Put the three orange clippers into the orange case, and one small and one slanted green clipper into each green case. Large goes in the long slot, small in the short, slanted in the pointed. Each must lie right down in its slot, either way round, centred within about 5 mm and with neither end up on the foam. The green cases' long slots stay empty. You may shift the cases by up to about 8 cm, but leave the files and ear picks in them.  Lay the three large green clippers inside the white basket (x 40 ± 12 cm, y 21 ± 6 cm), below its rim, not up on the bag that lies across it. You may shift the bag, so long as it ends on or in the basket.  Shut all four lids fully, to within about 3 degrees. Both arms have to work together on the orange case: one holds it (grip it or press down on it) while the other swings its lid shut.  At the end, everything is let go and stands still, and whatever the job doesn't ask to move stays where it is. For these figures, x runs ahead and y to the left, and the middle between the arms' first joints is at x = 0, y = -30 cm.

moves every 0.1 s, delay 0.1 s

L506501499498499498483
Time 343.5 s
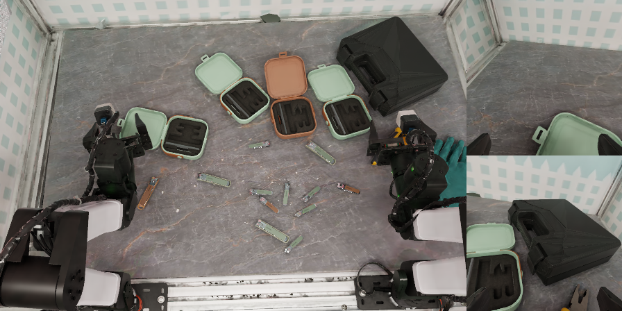C568 R586695349501519598598481503091 L427698349474530592596503527091

L512501499495499496483
L525501498492497492474
L534496499491495489483
L530495498492494489491
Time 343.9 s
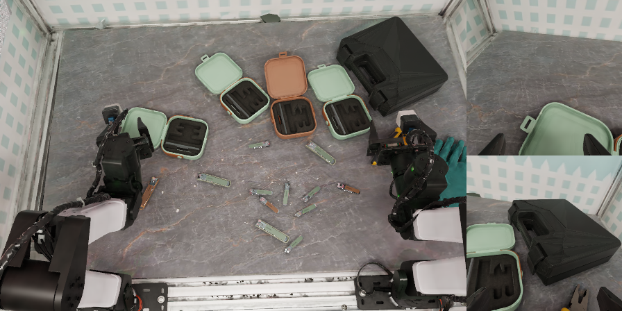C568 R586695349501519598598481503091 L431700348476536590597502525066

L528501495489492490483
L528507492487491491483
L532505492487490490491
L536505492488491490500
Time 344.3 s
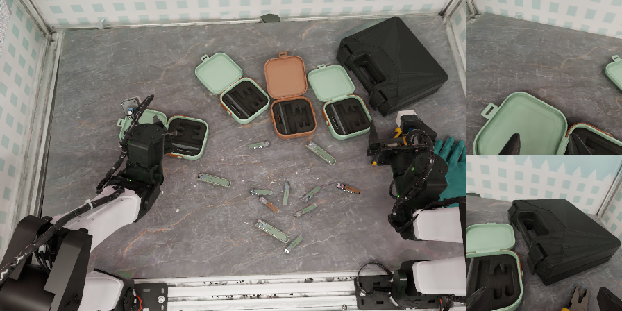C568 R586695349501519598598481503091 L447698349480547586596493526042

L533509491487490490500
L532512490486490491500
L533512489485490492500
L533509490486490492500
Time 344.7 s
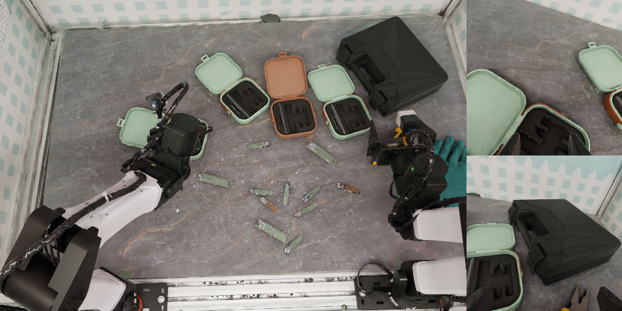C568 R586695349501519598598481503091 L462698348483558580594486531042

L533508490486490492500
L532509489486490492500
L533509489486491492500
L534509489486492492500
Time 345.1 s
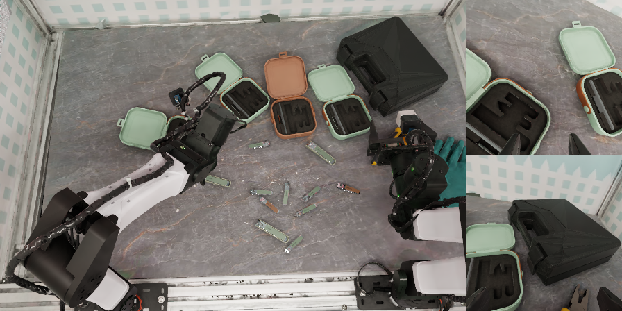C568 R586695349501519598598481503091 L474699348485567573591480536042

L536509488486492492500
L537509488485493492500
L537509488485493492500
L537509487485493492500
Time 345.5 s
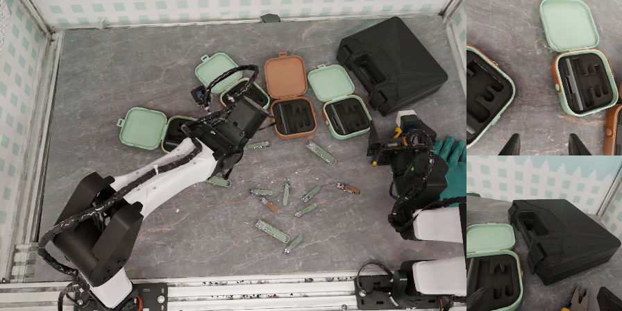C568 R586695349501519598598481503091 L489699347489575565587476543042

L537509487485493492500
L537509486485494492500
L537509486485494492500
L537509487484494493500
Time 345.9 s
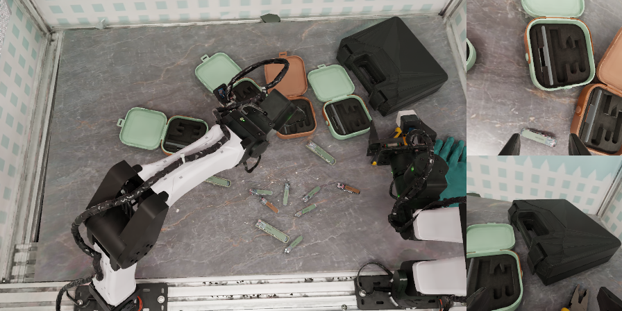C568 R586695349501519598598481503091 L505700346497584555582471550042

L538509487484494493500
L538510486484495493500
L536511484484495494500
L536511484484495494500
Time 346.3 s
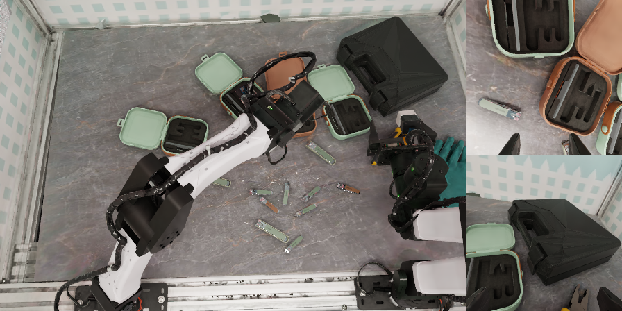C568 R586695349501519598598481503091 L520701346505589545576467556042

L534510485484495494500
L528510485485495495500
L521510486486496497500
L515510487487496498500
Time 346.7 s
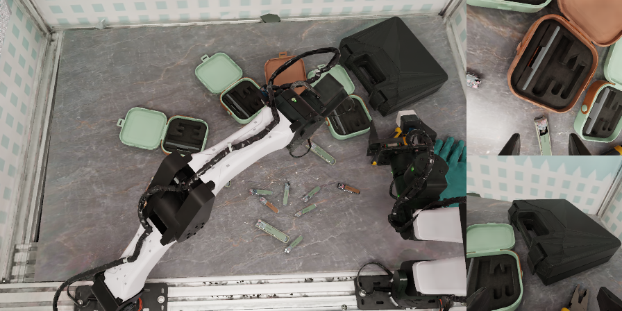C568 R586695349501519598598481503091 L533701345513592537571465561042

L510510488489497500500
L507511488490497500500
L505511488491497501500
L504511490491497500500
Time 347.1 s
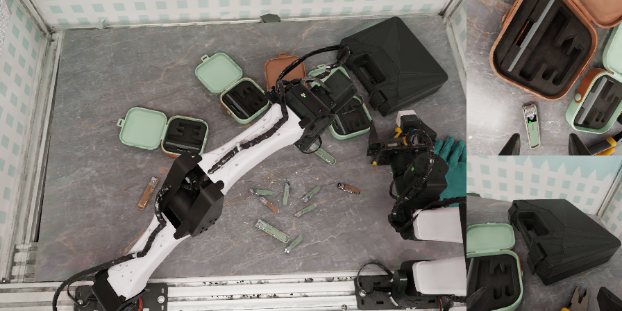C568 R586695349501519598598481503091 L540702344518594530568466565042

L504511491492498500500
L503511491492498500500
L502510492493498501500
L500510494494498502500
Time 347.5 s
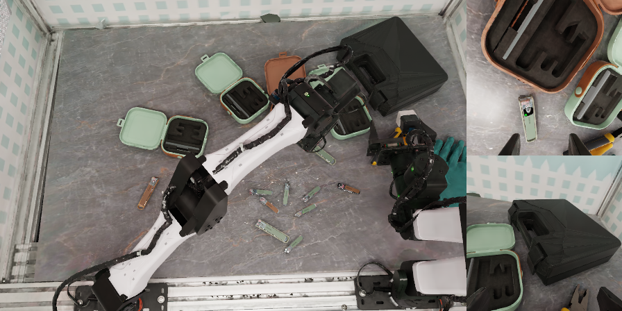C568 R586695349501519598598481503091 L543703343521594525566467568042

L498511494495499502500
L495512493496499503500
L495511494496499503500
L496507495497499503500
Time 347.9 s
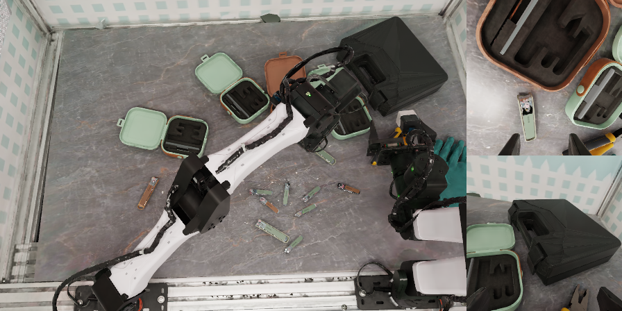C568 R586695349501519598598481503091 L543704343521595523565469569042

L497502497
L497503497
L496505496498499503500
L496505496498499502500
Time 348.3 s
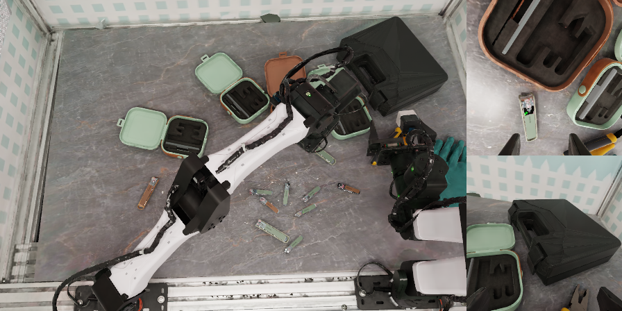C568 R586695349501519598598481503091 L543704342521595523565469569042

L497505497
L498504498
L498504498
L499503499
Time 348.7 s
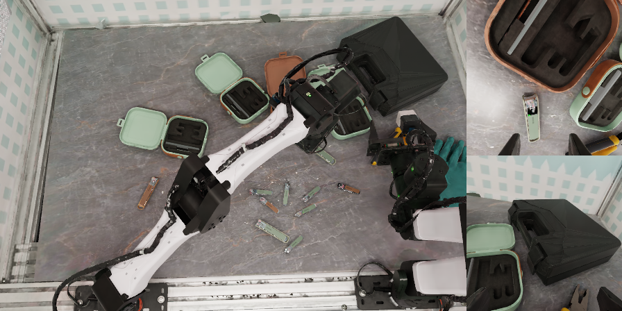C568 R586695349501519598598481503091 L543705342520595522565470570042

L499503499
hold
hold
hold
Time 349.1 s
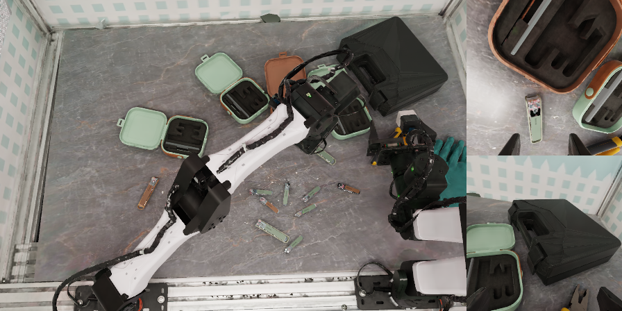C568 R586695349501519598598481503091 L542705341519596521565471570042

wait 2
L501503500500499500500
L501507499500498500500
L502513499
L503515499500497499500
L505509502502497498500
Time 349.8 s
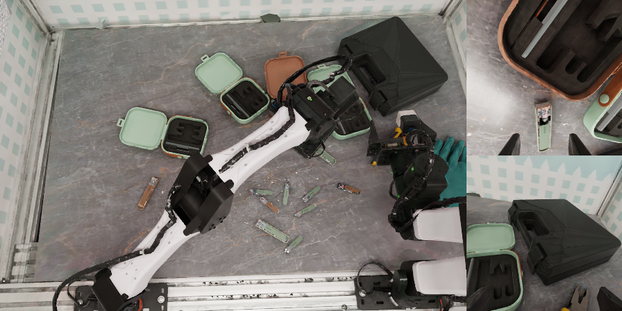C568 R586695349501519598598481503091 L542709340517597519565474571042

L506503505503497496500
L506499506504498496500
L505497506504499496500
L505494506504499496500
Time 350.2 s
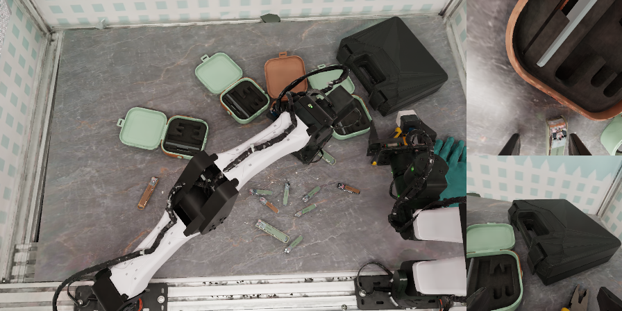C568 R586695349501519598598481503091 L542717339516597518564476573042

L504492506504499497500
L503491505503499497500
L503493505503499497500
L503493505503499497500
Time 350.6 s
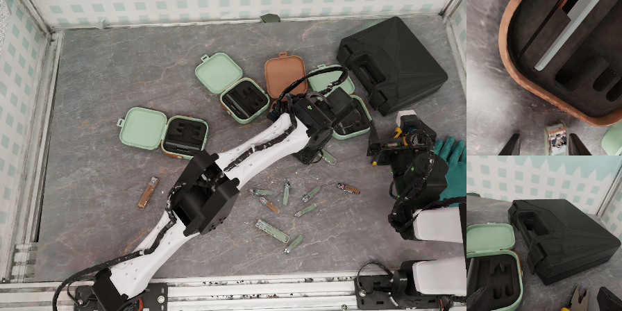C568 R586695349501519598598481503091 L542718340516597519564475573041

L503493505503499498500
L503493505503500498500
L503493504503500498500
L502493504503500498500
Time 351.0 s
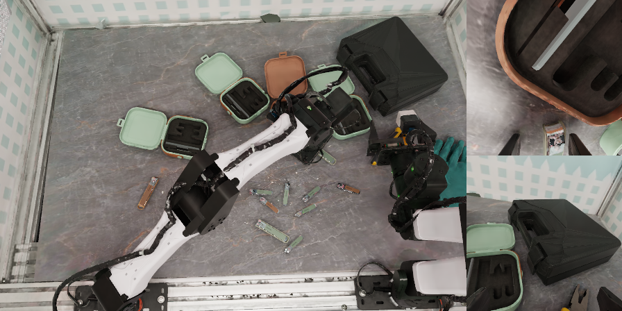C568 R586695349501519598598481503091 L542718340517597519563474573041

L502493504503500498500
L502493504
L502493503
L501494503
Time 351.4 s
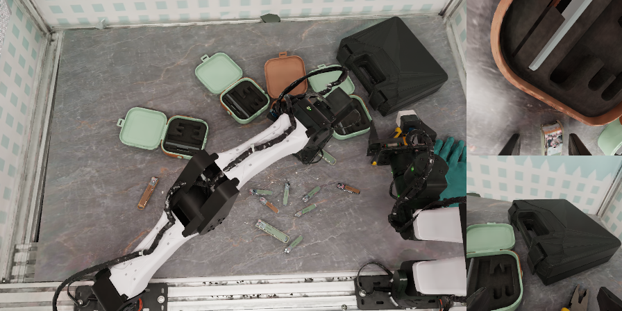C568 R586695349501519598598481503091 L543718340518596520563473573041

L500494502
L500494501
L500494500
L500495500
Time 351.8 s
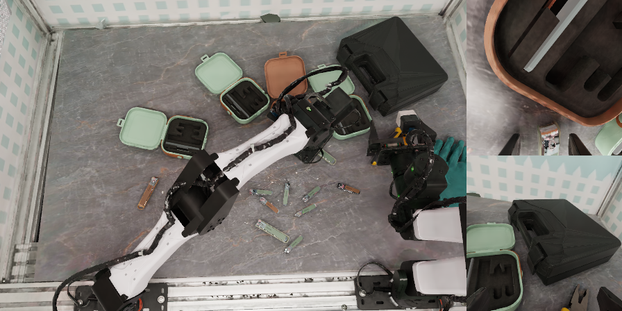C568 R586695349501519598598481503091 L543718341518596521563472573041

L500495500
L500495500
L500495499
L500496499
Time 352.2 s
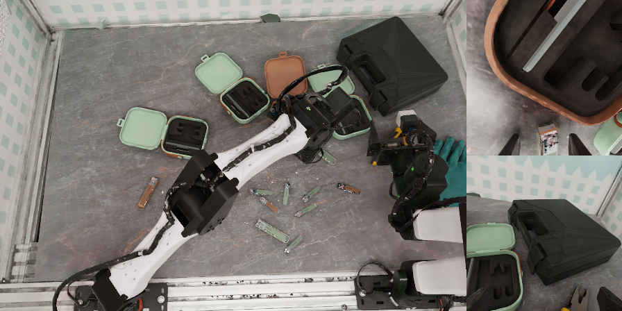C568 R586695349501519598598481503091 L543717341518596522563471573041

hold
hold
L499502499
L499502499
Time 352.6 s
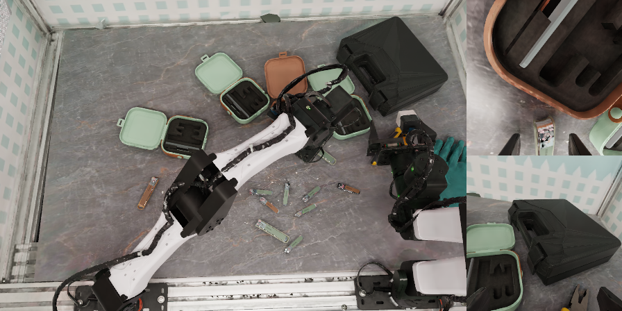C568 R586695349501519598598481503091 L543716341519596522562471572041

L499502499
L499502499
L500502499
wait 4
L501501500499500500468
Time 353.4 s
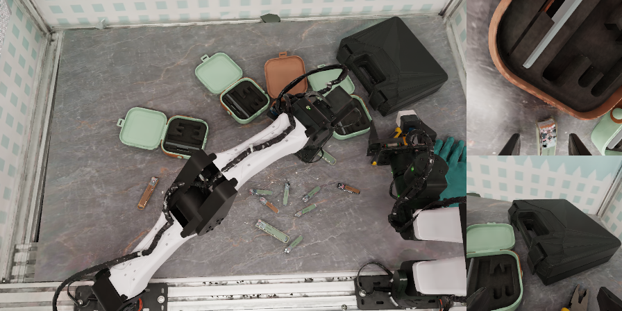C568 R586695349501519598598481503091 L543716341519596522563471573041

L500501500499500500468
L501501500500500500483
L501503500
L500503500
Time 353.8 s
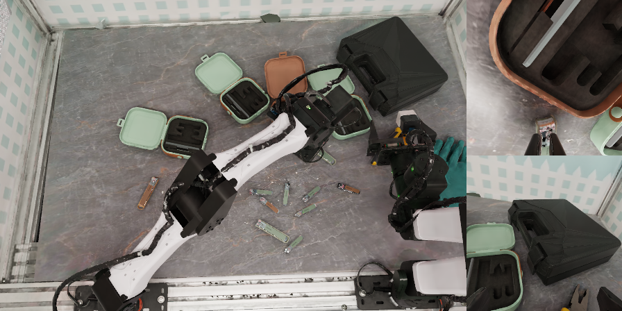C568 R586695349501519598598481503091 L542715341519596522563471573009

L500503500
L501498500
L501493501
L502480501501500499500
L501471501501500498500
L496465500502500498500
L493458501502500498500
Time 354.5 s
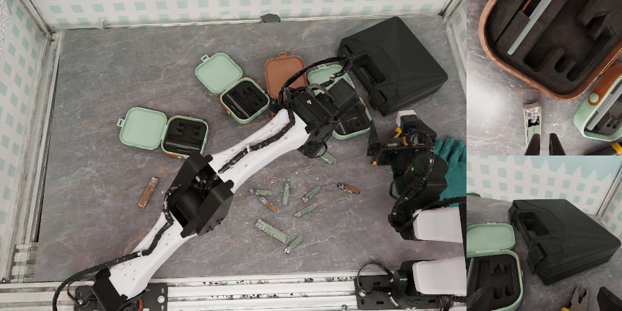C568 R586695349501519598598481503091 L544709342521595524562468572009

L486452506504501498500
L482443512507502497500
L473444519509502498500
L467446526510502499500
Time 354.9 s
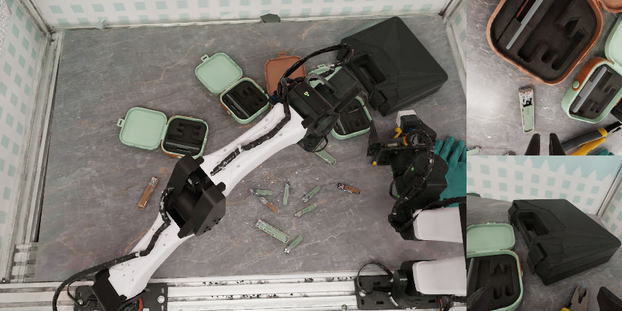C568 R586695349501519598598481503091 L543700342522594525562466571009

L463450529511503501500
L462453529512503502500
L461455526513504503500
L460453525514504503500
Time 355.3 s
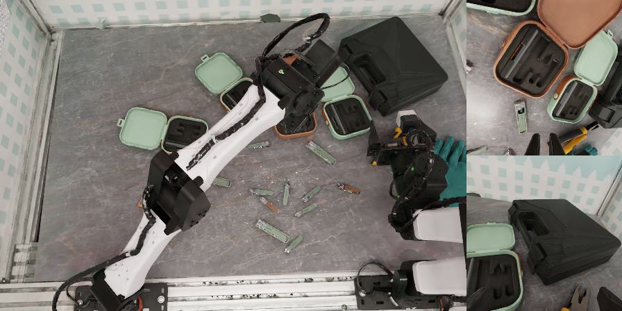C568 R586695349501519598598481503091 L532686350523592533563460567009

L458453523514504504500
L457455524514503504500
L455459522513503505500
L454461520513503506500
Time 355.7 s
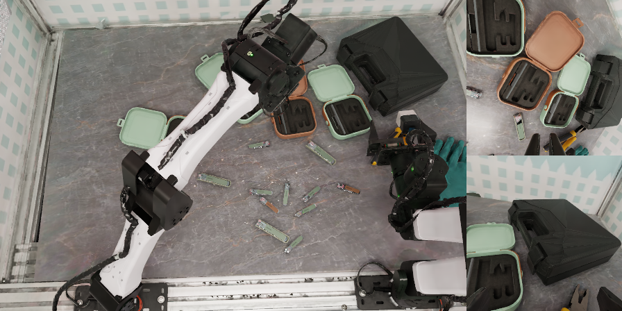C568 R586695349501519598598481503091 L520673357523588542565454560009

L453460518513503507500
L452458517514503507500
L450457515514503508500
L449457513514502509500
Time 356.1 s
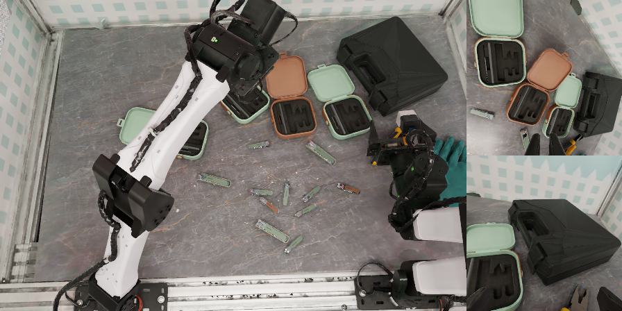C568 R586695349501519598598481503091 L506663362520584550569452554009

L448457510514502509500
L447459508513502510500
L446460505513502511500
L445459504513501511500
